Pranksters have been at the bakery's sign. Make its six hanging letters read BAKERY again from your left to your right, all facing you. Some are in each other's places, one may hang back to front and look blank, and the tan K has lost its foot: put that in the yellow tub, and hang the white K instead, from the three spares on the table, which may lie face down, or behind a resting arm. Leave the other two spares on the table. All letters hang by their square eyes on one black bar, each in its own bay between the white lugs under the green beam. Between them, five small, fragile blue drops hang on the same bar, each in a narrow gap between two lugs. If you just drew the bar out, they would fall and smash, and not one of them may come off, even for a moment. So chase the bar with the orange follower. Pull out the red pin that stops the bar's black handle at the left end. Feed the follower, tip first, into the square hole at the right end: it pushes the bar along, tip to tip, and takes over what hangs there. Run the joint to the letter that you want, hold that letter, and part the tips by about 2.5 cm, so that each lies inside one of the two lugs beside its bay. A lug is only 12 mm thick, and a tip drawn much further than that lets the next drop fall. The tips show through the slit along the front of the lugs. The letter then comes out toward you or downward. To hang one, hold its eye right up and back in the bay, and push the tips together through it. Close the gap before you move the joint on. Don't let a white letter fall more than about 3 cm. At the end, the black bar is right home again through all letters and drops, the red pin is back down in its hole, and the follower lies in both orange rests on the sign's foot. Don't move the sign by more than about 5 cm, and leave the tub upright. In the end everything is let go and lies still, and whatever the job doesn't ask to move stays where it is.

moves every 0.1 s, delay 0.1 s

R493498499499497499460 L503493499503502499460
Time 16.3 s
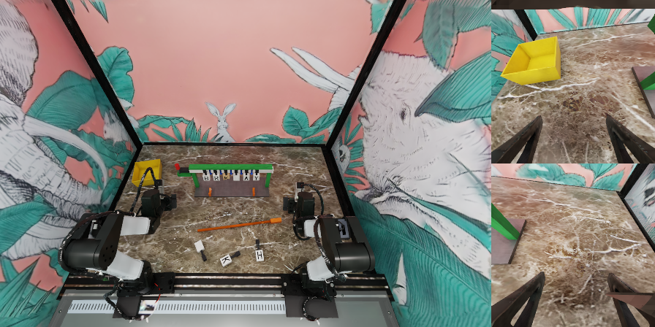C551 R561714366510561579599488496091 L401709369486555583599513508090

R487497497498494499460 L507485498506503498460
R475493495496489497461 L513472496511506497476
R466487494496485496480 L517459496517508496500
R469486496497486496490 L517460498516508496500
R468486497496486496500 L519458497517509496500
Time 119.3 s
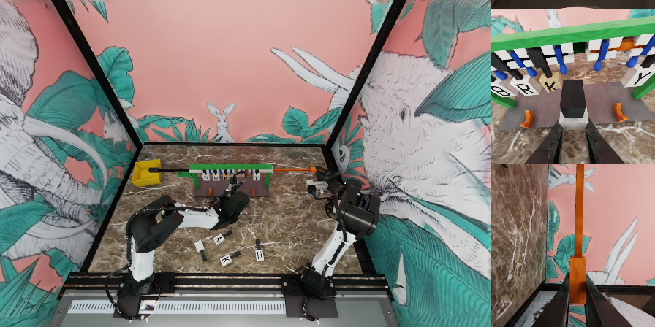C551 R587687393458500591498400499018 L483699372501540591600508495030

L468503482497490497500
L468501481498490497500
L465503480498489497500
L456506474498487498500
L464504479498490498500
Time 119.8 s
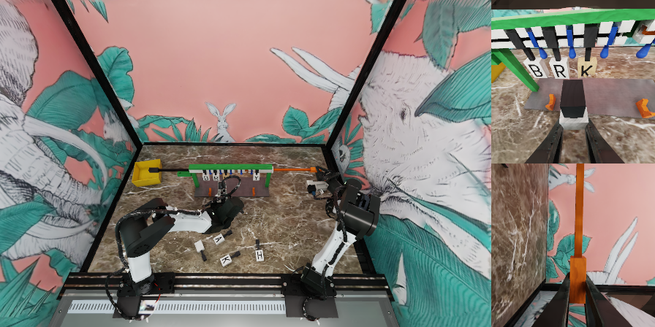C551 R587687393458500591498400499018 L469702364487543589599507511030

L464504478499490499500
L461505477500489499500
L454506474500487500500
L462504478500490500500
L462503478501490500500
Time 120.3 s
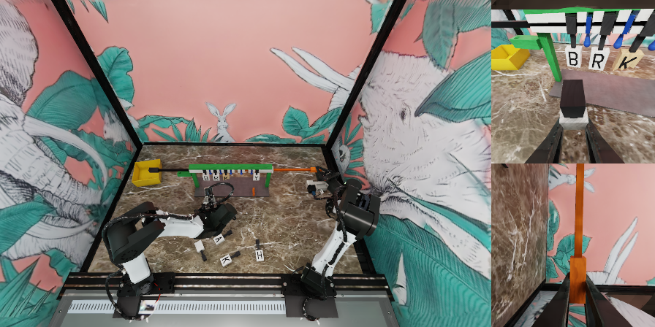C551 R587687393458500591498400499018 L456703357475542587597505525030

L458504476502489501500
L452505473503488502500
L462504478502491502500
L462507479503491502500
L462511479503491502500
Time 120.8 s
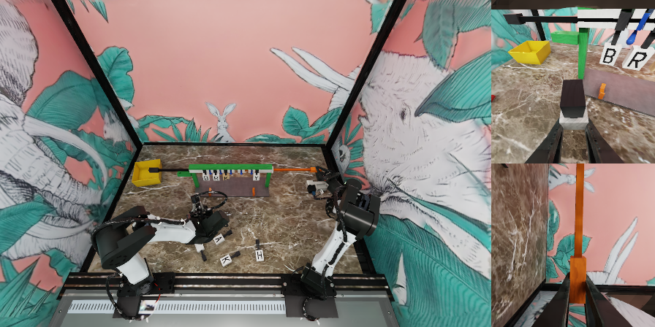C551 R587687393458500591498400499018 L445704351466539585593503536030

L464512479502492502500
L473517484501495502500
L482520490501497502500
L486523492
L489521493
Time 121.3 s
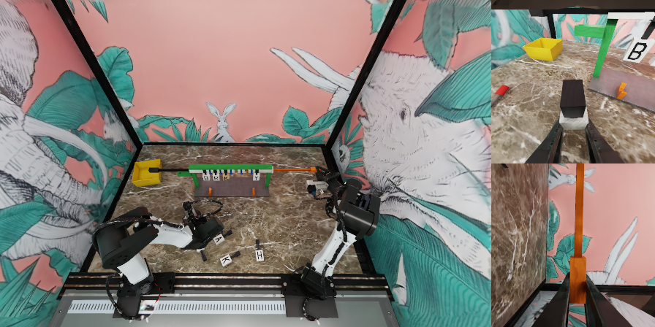C551 R587687393458500591498400499018 L437709347460536584590502543030

L491517494
L492514495
L491515494
L491515493498499503500
L491513493498499503500
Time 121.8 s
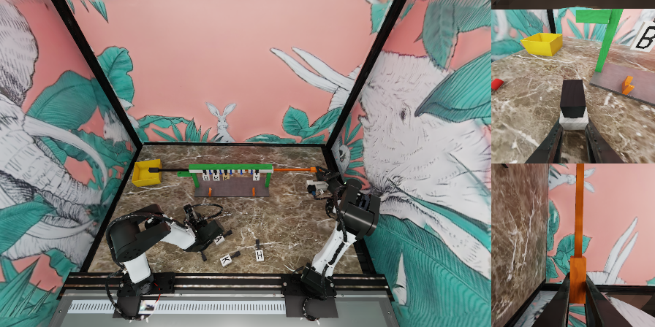C551 R587687393458500591498400499018 L437714347460535584590501543030

L490513494498499503500
L491512494498500503500
L491511494498500503500
L490509493498500504500
L490507493498500504500
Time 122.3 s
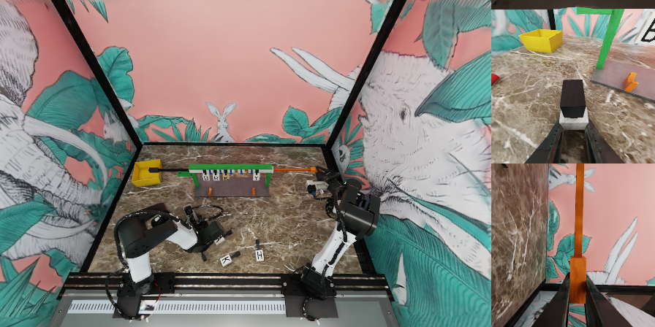C551 R587687393458500591498400499018 L437717347460535584590499543030

L489506493497500504500
L489506493497500505500
L489506492497500505500
L489506492497500505500
L489506492496500505500
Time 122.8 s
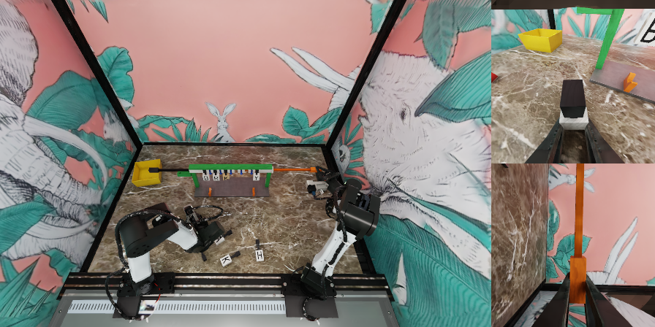C551 R587687393458500591498400499018 L437717347460535585590498544030

L488506492496500506500
L489506492496500506500
L489506492496500506500
L489506492496500505500
L489505493497500505500
L489506493497500505500
L489506492496500505500
L489506492496500506500
L489506492496500506500
L489506492496500505500
L489506493497500505500
L489506492497500505500
L489506492496500506500
L488506492496500506500
L488506492496500506500
L488506492496500506500
L488506492496500506500
L488506492496500506500
L488506492496500506527
L489506492496500506527
L489506492496500506516
L490505493497500505500
L491505494497500504500
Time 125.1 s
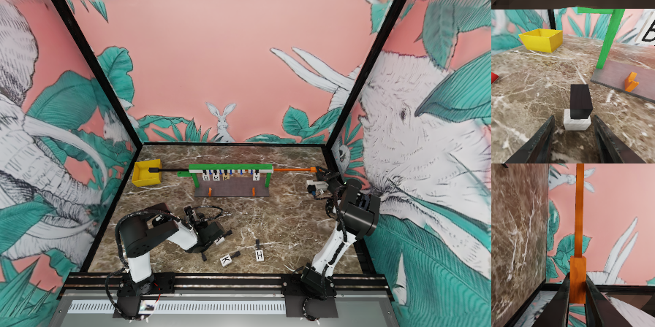C551 R587687393458500591498400499018 L437717347460535585590499544055

L491505494497500504500
L492504494497500504500
L492504494497500504500
L495499489497500504500
L497493485497500504500
L501486480498500503500
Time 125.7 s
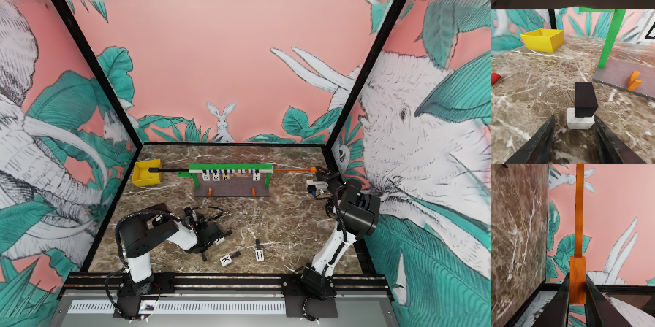C551 R587687393458500591498400499018 L436718345459536584590502543055

L503479479
L499478478495499504523
L493479477491499508523
L487479477484500512512
L485481475478501514500
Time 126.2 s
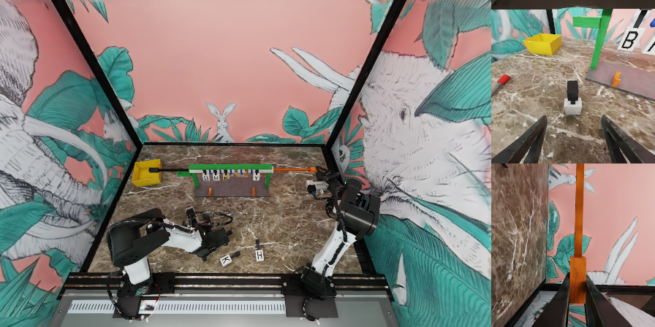C551 R587687393458500591498400499018 L441708340460537584591503542078

L484482475473502515500
L485484473470503517500
L484487474468505518500
L484489474466506518500
L484490476466508517500
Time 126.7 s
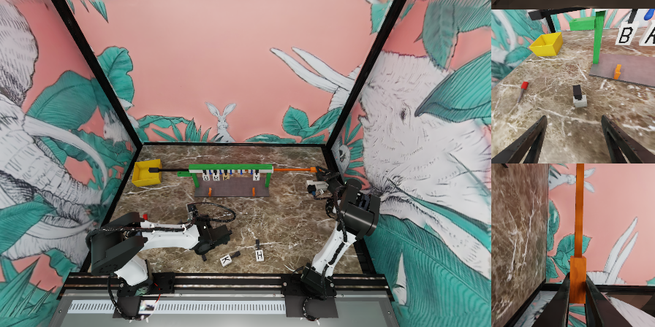C551 R587687393458500591498400499018 L441699335458552575591523534078

L485490478466509516500
L486492480466511514500
L486492481466512513500
L488493482466514511500
L489494484467516510500
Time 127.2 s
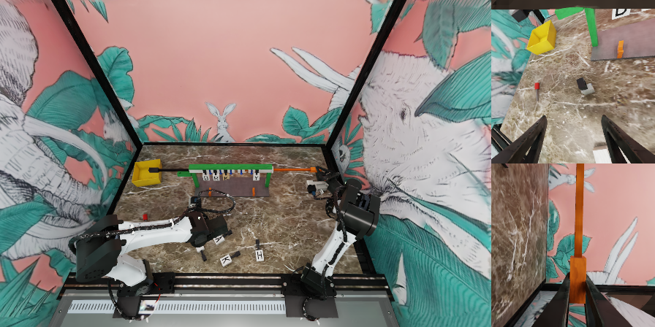C551 R587687393458500591498400499018 L440693334459567562590540515078

L490495485468517508500
L492496486468519506500
L494496488469520504500
L496496490470521502500
L497497492472523500500
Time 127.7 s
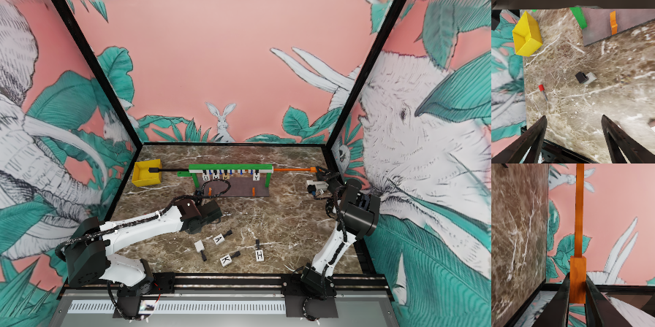C551 R587687393458500591498400499018 L438690335464581546587547485078

L499498493473524498500
L500499495475526496500
L503499497477527495500
L505499500479528493500
L507499503481529491500
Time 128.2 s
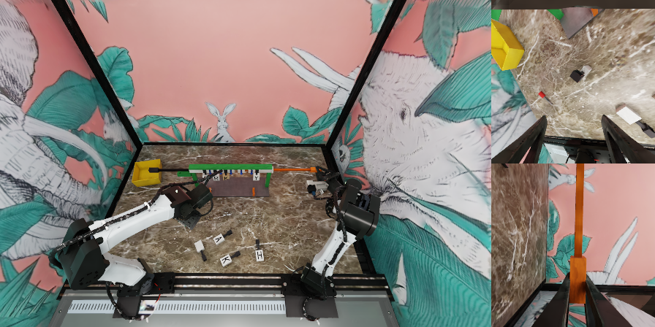C551 R587687393458500591498400499018 L436689338474591531579539453078

L509501508483529489500
L510504511485530488500
L512507514487530487500
L513509517489531486500
L514510517490529486500
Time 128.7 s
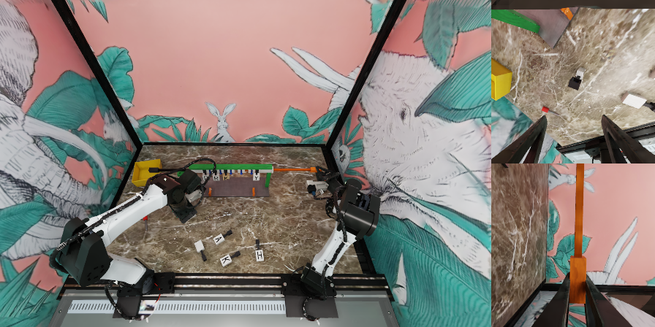C551 R587687393458500591498400499018 L435691345489597520564522427078

L515510516491526486500
L516515510490520489500
L515518504490514492500
L513519499490510494500
L511512498493506494500
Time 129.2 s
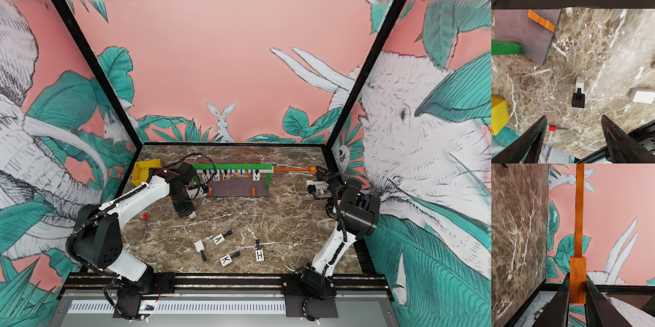C551 R587687393458500591498400499018 L436699351498600508546508412078

L510508498494503494500
L509507498494502494500
L509508497494501495500
L508509496493501495500
L508508495494501495500
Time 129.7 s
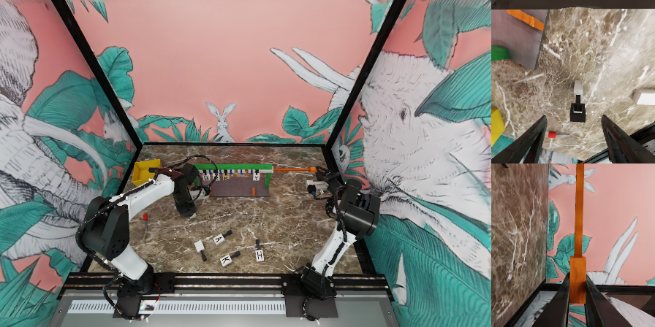C551 R587687393458500591498400499018 L437702352497600504544505410078

L508507495494500495500
L508507495494500496500
L508505495494500495500
L508502495495500495500
L508500495496500494500
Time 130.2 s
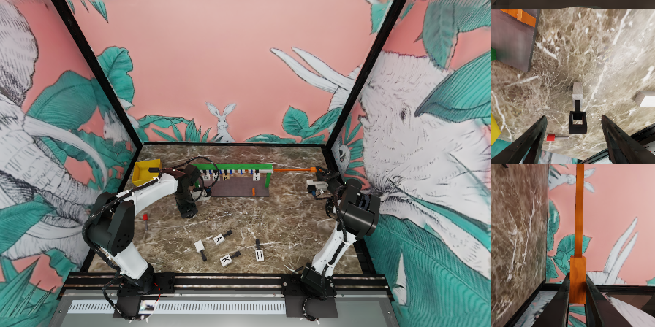C551 R587687393458500591498400499018 L437706352496600500544502410078

L508499495496500494500
L507499494496500494500
L507499494496500494500
L507500494496500495500
L507500494496500495500
L507500494496500495500
L507500494496500495500
L507500494496500495500
L506499494497500495500
L504499495497500496500
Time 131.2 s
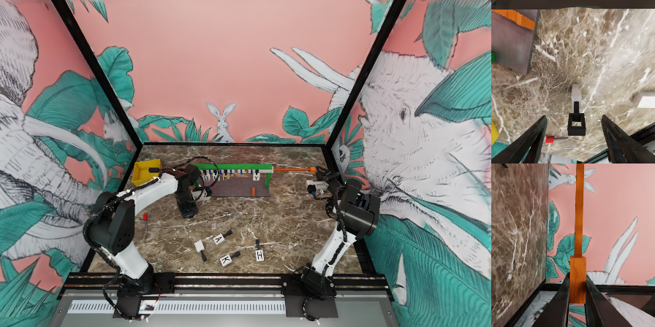C551 R587687393458500591498400499018 L438706352498600499544500410078

L502499496498500498500
L501499497
L500499497
L500499498
L500499498
L500499497
L500499497
L500499497
L500500497
L500500497
L500500498
L500500498
L499499499
L498499500500502500500
L498499500
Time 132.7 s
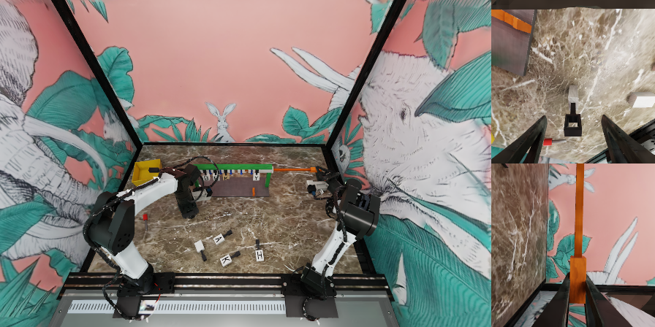C551 R587687393458500591498400499018 L439706352500600498543498410078

L498499500
hold
hold
hold
hold
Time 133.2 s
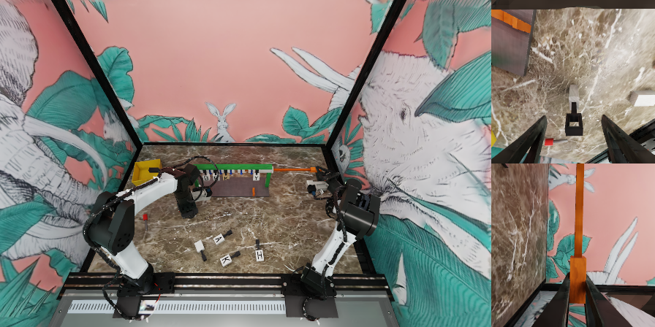C551 R587687393458500591498400499018 L438706352500600498542498409078

L500500500500500500495
L500500500500500500495
L500500500500500500494
L500500500500500500494
L500500500500500500494
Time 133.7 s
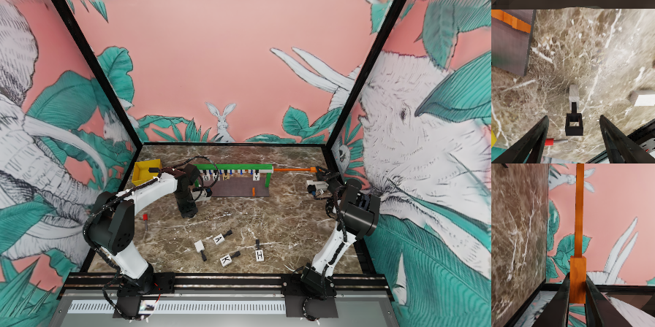C551 R587687393458500591498400499018 L438706352500600498542498409070

L500500500500500500494
L500500500500500500494
L500499500501500500494
L500500500500500500494
L500500500500500500494
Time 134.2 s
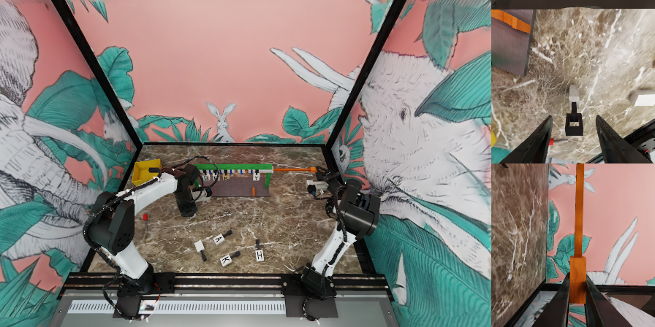C551 R587687393458500591498400499018 L438706352500600498542498409060

L500500500500500500494
L500499500501500500494
L500500500500500500494
L500500500500500500494
L500500500500500500494
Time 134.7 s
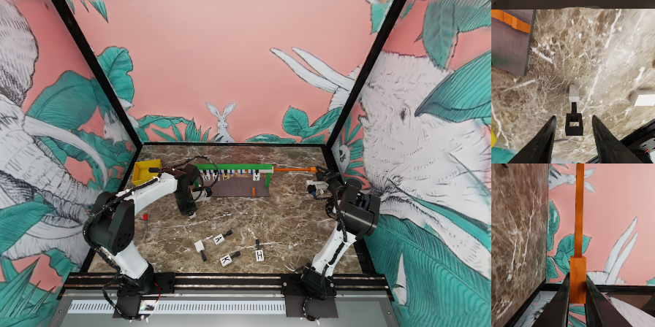C551 R587687393458500591498400499018 L438706352500600498542498409050

L500500500500500500494
L500500500500500500494
L500499500501500500494
L500499500501500500494
L500500500500500500494
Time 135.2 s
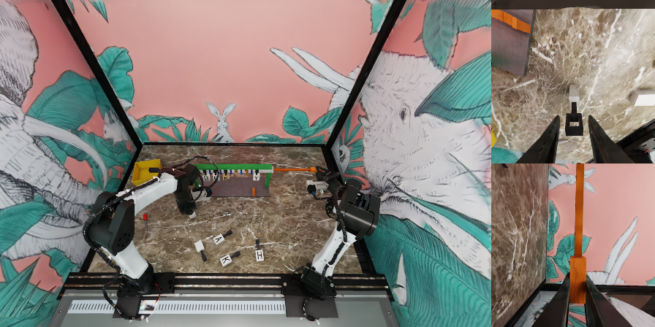C551 R587687393458500591498400499018 L438706352500600498542498409039

L500500500500500500494
L500500500500500500494
L500500500501500500494
L500500500501500500494
L500500500500500500494
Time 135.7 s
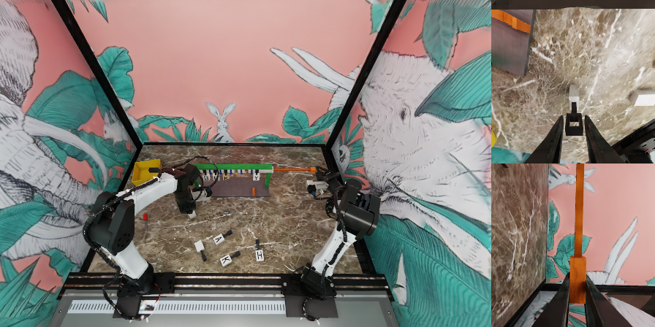C551 R587687393458500591498400499018 L438706352500600498542498409028

L500500500500500500494
L500500500500500500494
L500500500500500500494
L500500500500500500494
L500500500500500500494
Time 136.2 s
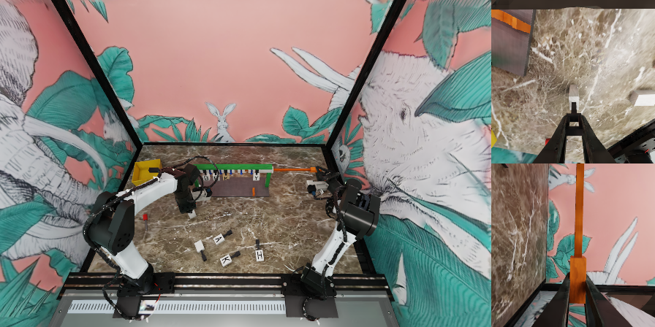C551 R587687393458500591498400499018 L438706352500600498542498409020

L500500500500500500495
L500500500501500500495
L500500500500500500507
L500500500
hold
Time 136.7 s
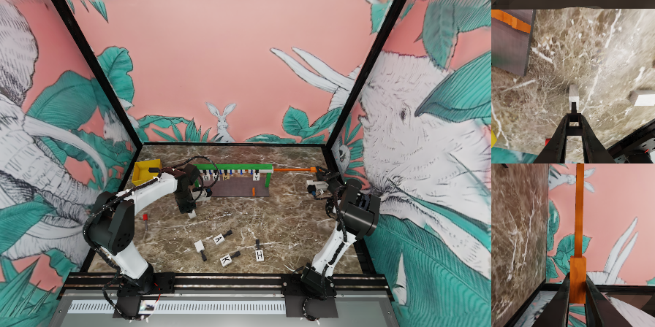C551 R587687393458500591498400499018 L438706352500600498542498409019

hold
L500500500501489500500
L500500500501478500500
L500500500501460499500
L500500500501447499500
L500500500501435499500
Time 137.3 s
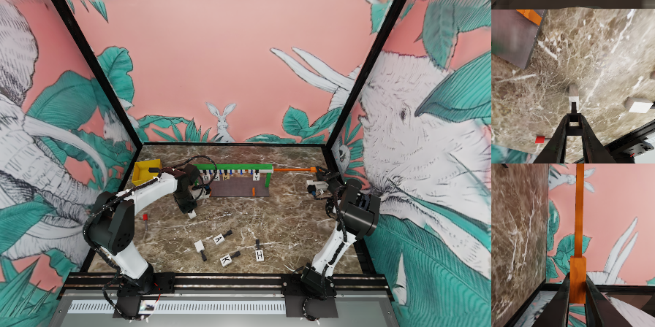C551 R587687393458500591498400499018 L438706351500600498560498420019

L500500500501428499500
L501500500501427499500
L501500500501428499500
L502500500501438499500
L502500501502448499500
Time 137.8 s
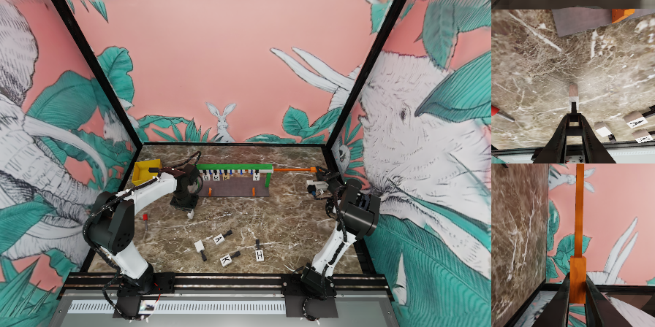C551 R587687393458500591498400499018 L436706350500600499599500487020

L503500502502465499500
L503500502502478499500
L503500502502488499500
L503500502502493499500
L503500503502496499500
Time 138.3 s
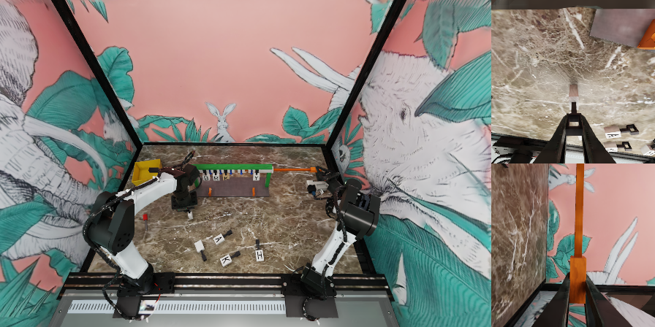C551 R587687393458500591498400499018 L435706349500600499598500522020

L503500503502497499500
L503500503502498499500
L503500503502498499500
L503500503502498499500
L503500503502498499500
L503500503502498499500
L503500503
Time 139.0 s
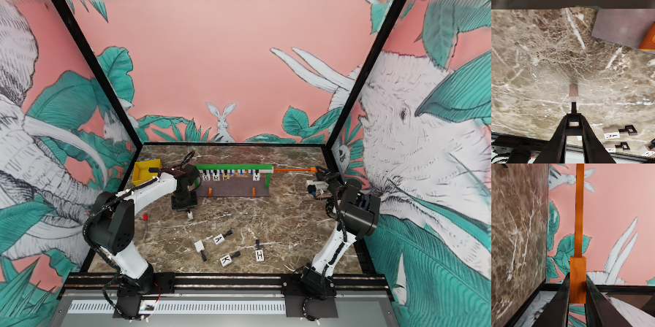C551 R587687393458500591498400499018 L435706349500600499597500524020

L503500503
L503500502
L502500501
L501500502
hold
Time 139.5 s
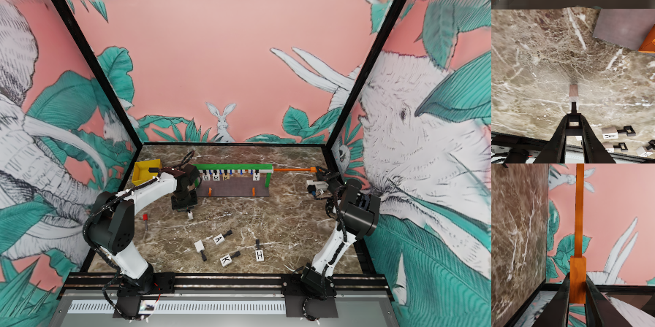C551 R587687393458500591498400499018 L435706349500600499597500526020

hold
hold
L501500501501501500540
L500500500501501500540
L499500498500500500533
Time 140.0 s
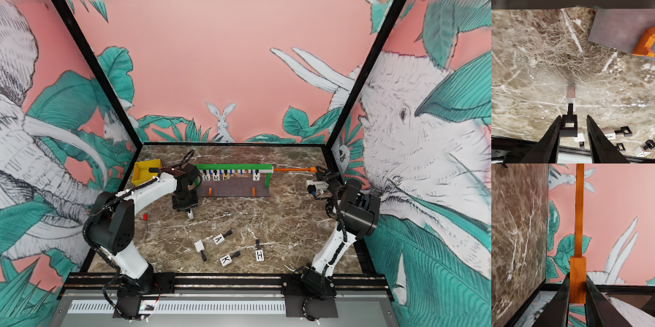C551 R587687393458500591498400499018 L436706350502600502597498526047

L497500495498500501512
L497500494498500501507
L497500493
L497500493
L496500493
L496500493498501502500
L496500493498501502500
L496490493498501502500
L495481493497501502500
L495468490498502500495
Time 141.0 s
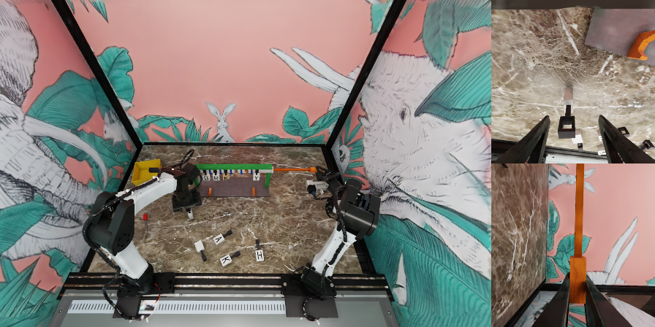C551 R587687393458500591498400499018 L437705351503600503596497526070

L496458488499504498495
L495463479499510493494
L493472472499515489494
L491484468499519487494
L492492466499521486494
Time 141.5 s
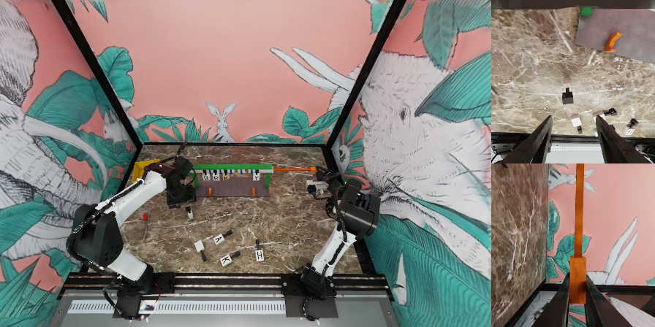C551 R587687393458500591498400499018 L436692348512599508597486519061

L495496471502523485500
L498498476505524484500
L498499481508524484500
L500499486511524483500
L501500491514524484500
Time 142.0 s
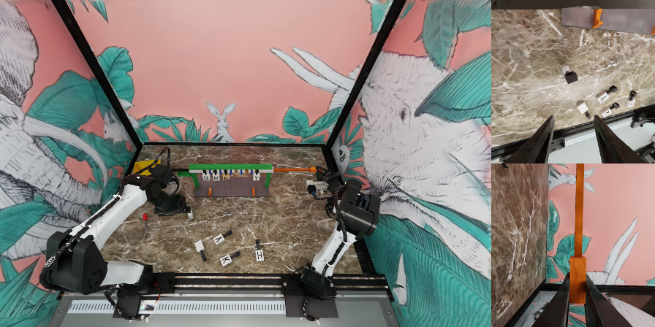C551 R587687393458500591498400499018 L431691339534594509594466495057

L501501493516524484500
L502502495519524485500
L502502497521523486500
L502502499523523487500
L502501501524522487500
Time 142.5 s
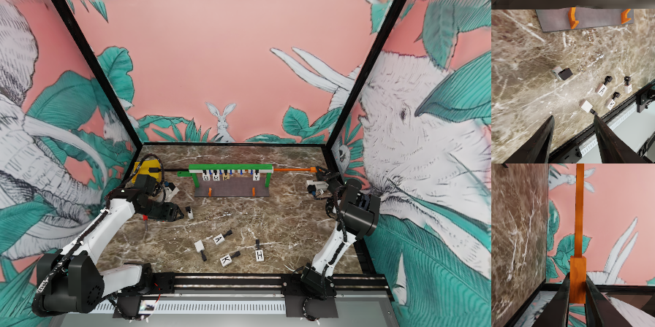C551 R587687393458500591498400499018 L429693337552584518583455468057

L501502503525521488500
L502502504526521489500
L502502505528520491500
L502502506530519491500
L502503507531518492500
